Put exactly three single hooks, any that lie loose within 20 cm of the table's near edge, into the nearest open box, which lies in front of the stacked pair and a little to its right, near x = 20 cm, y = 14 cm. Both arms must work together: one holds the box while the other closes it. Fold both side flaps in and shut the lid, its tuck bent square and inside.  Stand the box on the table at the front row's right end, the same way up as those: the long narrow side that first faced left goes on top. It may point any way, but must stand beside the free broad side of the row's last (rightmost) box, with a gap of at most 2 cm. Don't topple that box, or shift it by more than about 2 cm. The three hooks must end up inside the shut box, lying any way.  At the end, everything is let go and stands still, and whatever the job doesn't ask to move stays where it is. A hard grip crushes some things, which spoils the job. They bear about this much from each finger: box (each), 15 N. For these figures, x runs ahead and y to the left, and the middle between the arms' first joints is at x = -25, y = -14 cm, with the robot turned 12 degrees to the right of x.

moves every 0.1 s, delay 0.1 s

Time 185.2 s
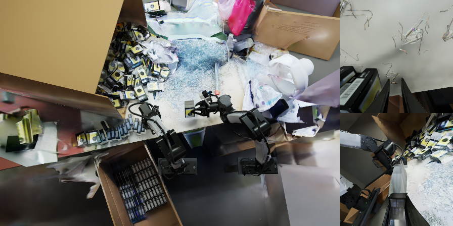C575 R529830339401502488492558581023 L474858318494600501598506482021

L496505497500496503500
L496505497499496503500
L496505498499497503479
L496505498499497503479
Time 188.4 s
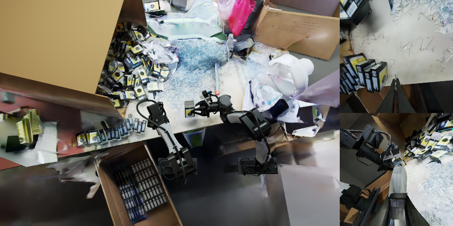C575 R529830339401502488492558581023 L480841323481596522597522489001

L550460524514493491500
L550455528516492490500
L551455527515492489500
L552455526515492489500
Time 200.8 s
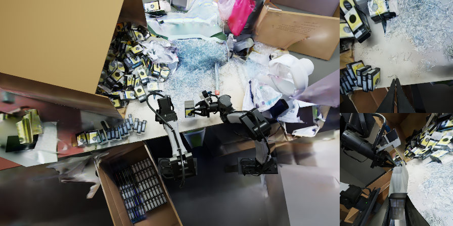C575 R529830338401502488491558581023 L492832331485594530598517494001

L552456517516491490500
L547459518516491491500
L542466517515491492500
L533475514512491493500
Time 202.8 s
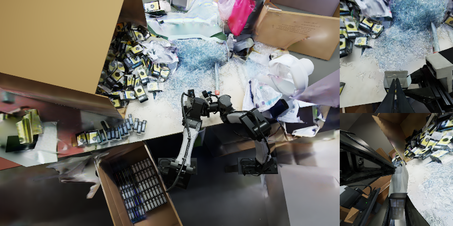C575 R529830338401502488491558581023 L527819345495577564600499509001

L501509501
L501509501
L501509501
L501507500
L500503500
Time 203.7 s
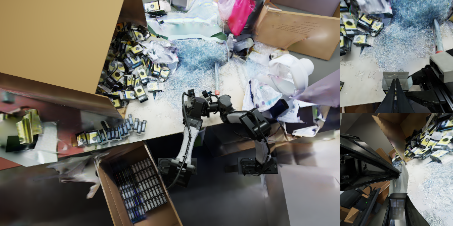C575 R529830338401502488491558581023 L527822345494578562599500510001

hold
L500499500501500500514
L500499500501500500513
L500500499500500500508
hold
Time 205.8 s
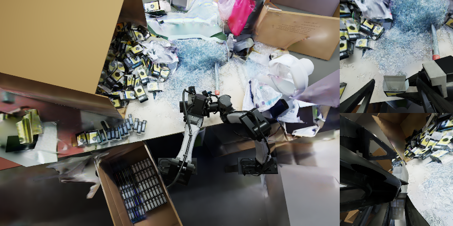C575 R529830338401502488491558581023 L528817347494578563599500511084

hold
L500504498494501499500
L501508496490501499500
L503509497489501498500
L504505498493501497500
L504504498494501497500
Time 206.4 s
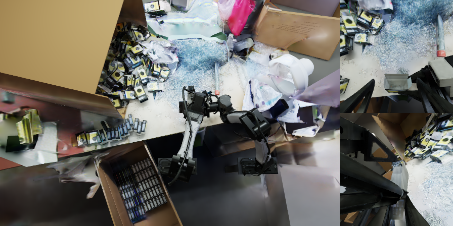C575 R529830338401502488491558581023 L527820346493584554599502511084

L504505497492500497500
L504508497490500497500
L504508497491500496500
L504505498495500496500
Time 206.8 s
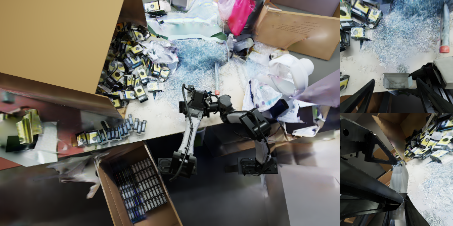C575 R529830338401502488491558581023 L527822345494589545599502510084

L504502499498500497500
L504500500
L503500500
L503501499
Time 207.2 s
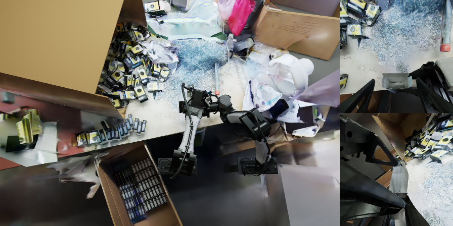C575 R529830338401502488491558581023 L527822345495590543599501510084

L502502499
L502501499
L501501499
hold
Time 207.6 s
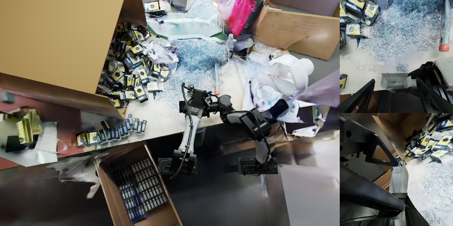C575 R529830338401502488491558581023 L528822345496590543600500510084

hold
hold
L500501500500500500460
L500501500500500500460
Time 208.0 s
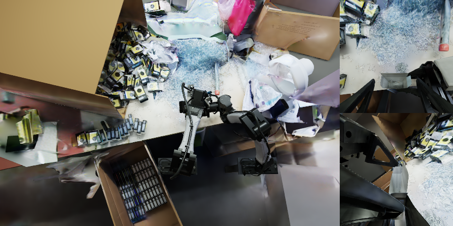C575 R529830338401502488491558581022 L528822345496590542600500510073

L500501500500500500462
L500501499500500500480
L500500500500500500491
hold
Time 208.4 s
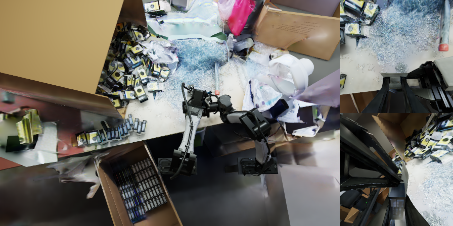C575 R529830338401502488491558581023 L528822345496591542600499510025

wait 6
L500504497
L500507495
L500510493
L500513490
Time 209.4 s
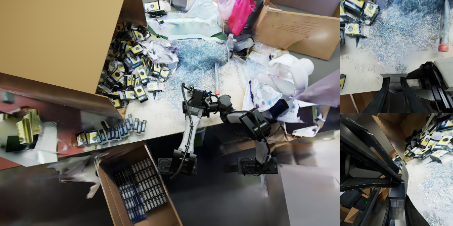C575 R529830338401502488491558581022 L528823345496590543599499510025

L500509491
L499505492
L499492495
L498479498499499501500
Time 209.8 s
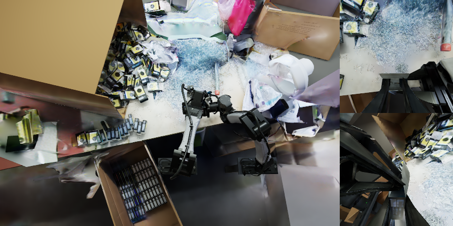C575 R529830338401502488491559580022 L528824344497590543599499511025

L499475498499492498500
L500477502501486496500
L500485501500480494500
L500489499500476493500
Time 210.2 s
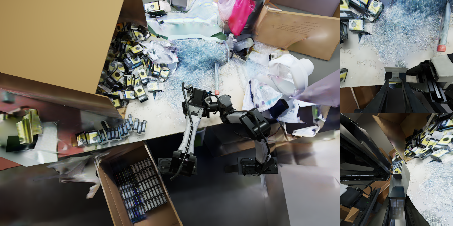C575 R529830338401502487491559580022 L527818343495592539598497518025

R500498500505500501500 L501489498500474493500
R500497500510500502500 L501489498500474492500
R500496499515500502500 L501489499500473492500
R500496499517500502500 L501489498500473492500
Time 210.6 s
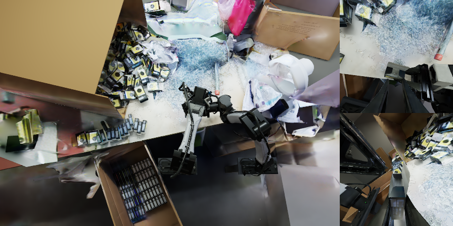C575 R529829338401502488491555583022 L527816341493593535590491542025

R500495498519500502500 L501489498500473493500
R500494498519500502500 L501489498500473493500
R500492497519500502500 L501490498499473493507
R500490496520499502500 L501490498499473493507
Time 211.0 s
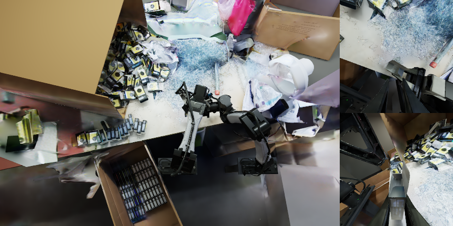C575 R529830339401502488490541590022 L527813340492595530575486565027

R500488496520499502500 L501490498500473492500
R500487495521499503500 L502490498500473492500
R500487495521499503500 L502490497499473491500
R500488494520499503500 L503491497499473491500
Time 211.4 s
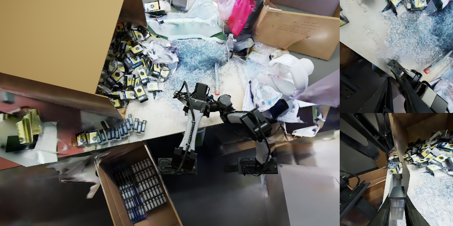C575 R529829339401502488489525596022 L527810339491596526554483583032

R501488494520499503500 L503491497499473491500
R500489494520499502500 L503491497499473491500
R500489494520499502500 L503491497499473491500
R500488493520499503500 L502491497498473490500
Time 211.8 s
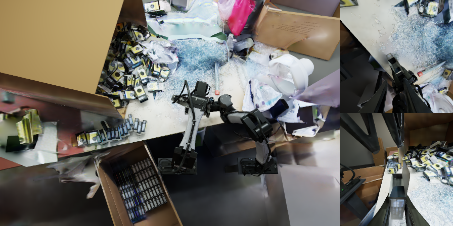C575 R529827339401502489489508599022 L528808337493597522529481594032

R500488493520499503500 L501492497498473490500
R500489493520499503500 L501493497498473490500
R500489493515499502500 L501500498498478492500
R499490493510499501500 L501507501499483494500
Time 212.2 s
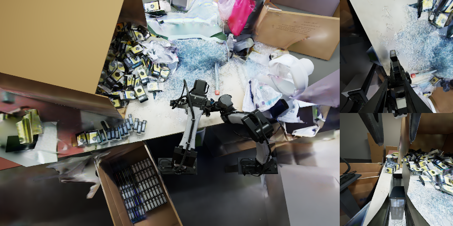C575 R530826338401502489489491599022 L528805336496598518502482598032

R499491494506499501500 L501507501499489496500
R499493494504499501500 L500511500498494498500
R500493494503500501500 L500514500498497499500
R500494494 L499517499497498500500
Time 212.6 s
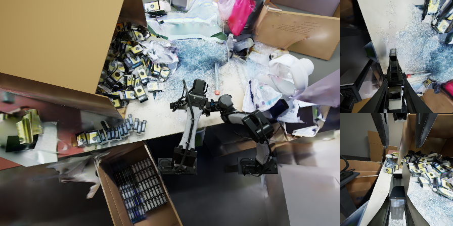C575 R530826338401502489489486598022 L528806337498598518491482598032

R500493496 L499517498497499500500
R500495498 L499516498
R500498499 L498516499
L498513498
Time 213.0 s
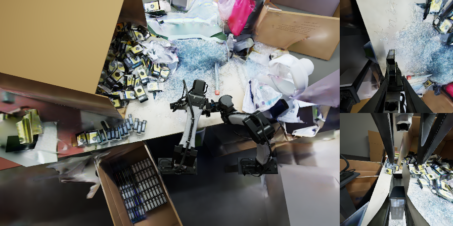C575 R529824337401502489489484598022 L529809337498598518490482598032

L498511497
L499509497
L499509497
L499509497
L499508497
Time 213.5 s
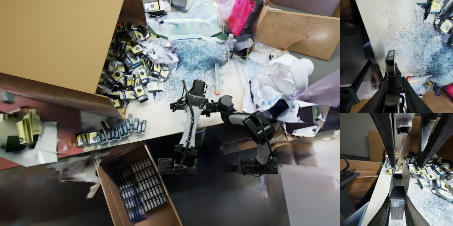C575 R529824337401502489489484598022 L528810338498598518490482598032

L499506498
L500503499
L500502499
hold
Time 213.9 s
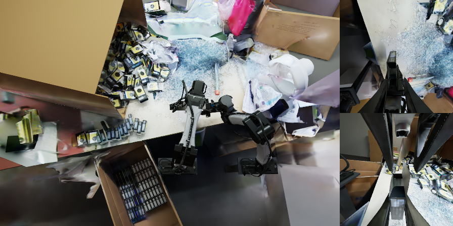C575 R529824337401502489489484598022 L528812337498599516490484598032

hold
hold
hold
L500499501501500500474
L500498501501500501474
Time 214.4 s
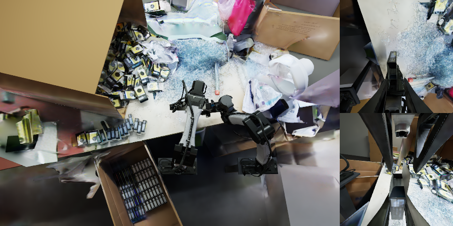C575 R529824337401502489489484598022 L528812337498599516490484598024

L500498501500500501490
L499498501
L499498503
L499498505
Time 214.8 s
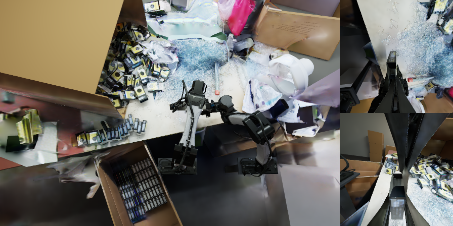C575 R530824337401502489489484598022 L528812337498599516490484598002

L499498505509500502500
L499497506517500502500
R499498500 L498498500521500503500
R500498501 L498496493522500504500
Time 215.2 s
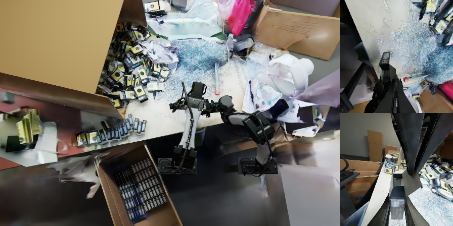C575 R529825337401502490490484598022 L528813341498596528489472595002

R500498502 L499495492523500505500
R500498501 L499495493523500505500
R500498501 L499496494523500505500
R500498502 L499497495523500505500
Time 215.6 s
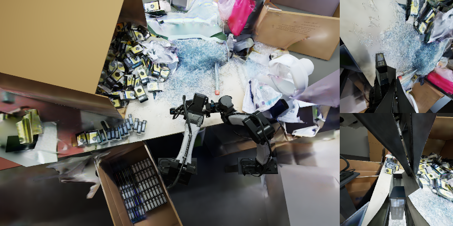C575 R529825337401502490489484598022 L528813340495584554491446584002

R500498501 L498497495522499504500
R500498502 L498497495522499504500
R500498501 L498498496523500505500
R500498501 L498499496523500505500
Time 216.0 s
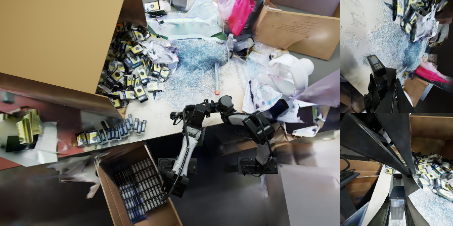C575 R529825336401502490489484598022 L528813340493566575492425566002

R499498501 L498499496522500506500
R499498500 L498500497522499506500
L498501497522499506500
L497503496521499506500
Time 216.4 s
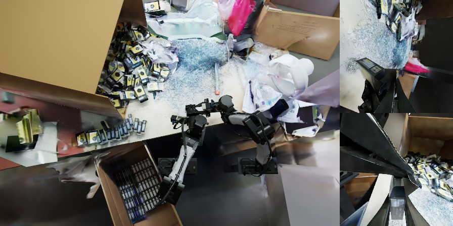C575 R530824338400502491491484598022 L528813341492541591494409540002

R499500497 L496503496512498505500
R499500496 L497504496504498505500
R499500496 L497503497500498504500
R499500496 L497503497499498504500
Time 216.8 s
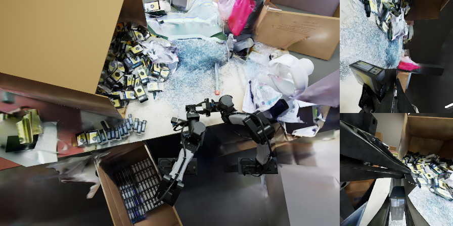C575 R530824338400502491491484598022 L528813340492526596495403526002

R499500496 L497503498499499503500
R499500497 L497503498499499503500
R499500497 L497503498499499503500
R499500497 L498503498
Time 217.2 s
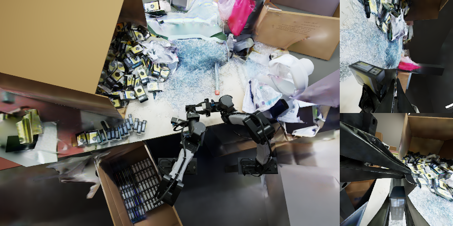C575 R530824338400502491491484598022 L528813340491526596496403526002

R499500498 L498502499
L498502499
L499502499
L499502499
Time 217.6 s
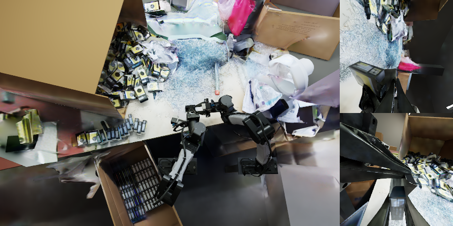C575 R529824337400502490490484598022 L528813340490526596497403526002

L499502500
L499502500507500502500
L500503500515500502500
L499501499512499502500
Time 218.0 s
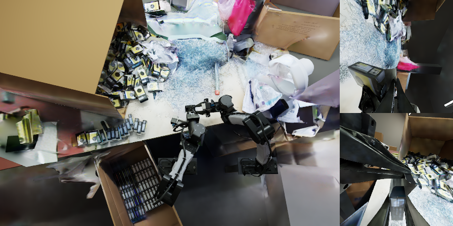C575 R529824337401502490490483598022 L527812340490519598497402519002

R501502499 L499502500504499502500
R501502499 L500502500500500501516
R501502499 L500502501500500501516
R501502501 L501500501500500499508
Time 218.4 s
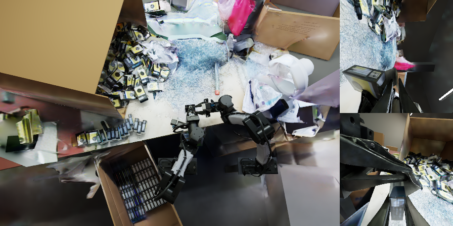C575 R529824337401502488488483598022 L527813339489512599500401512013

R501502503 L502500501
R501502503
R501502503
R501502503 L502498495497501498500
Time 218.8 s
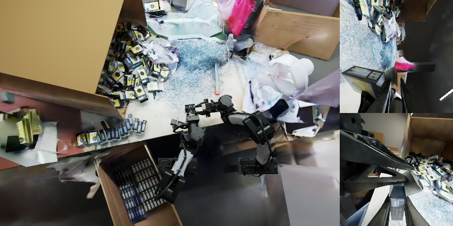C575 R529824336401502488488484598022 L527813339489512599500401512017

R501502502 L502496490494501498500
R501500502 L503493486492500497500
R501500502 L505484486494500495500
R501499505 L505479493491500493500
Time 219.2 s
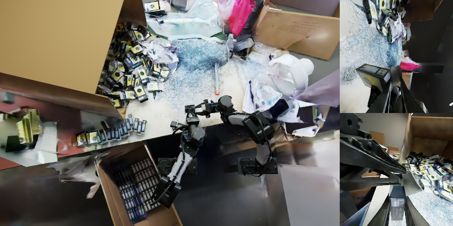C575 R529824336401502487487484598022 L527815335488524596503403524017

R501500506 L504476500487499491500
R501500505 L505473504485499489500
R501500505 L508472507484500487500
R501500504 L510469509485500486500
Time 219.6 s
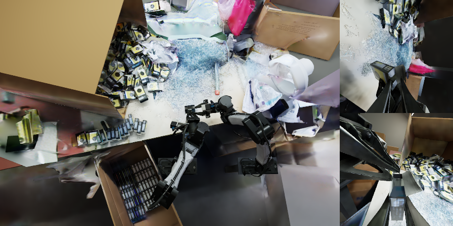C575 R529824335401502487487483598022 L525816332485547587504413549017

R501500502 L512466510486501485500
L513467511486501486500
L512468512486501486500
L512472515486500486500
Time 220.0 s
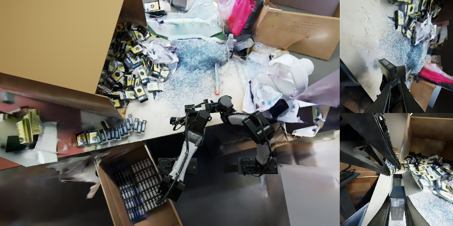C575 R529824336401502489488483598022 L525814333485571569500430572017

L512475517485500487500
L512478519485501487489
L511480521485501488489
L510481521486501489500
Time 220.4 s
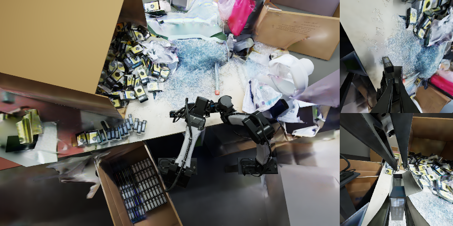C575 R529824336401502489489483598022 L525812336487588546494453588007

L510482520489501490500
L510483519492501491500
L509483514498502492500
L508483514499502493500
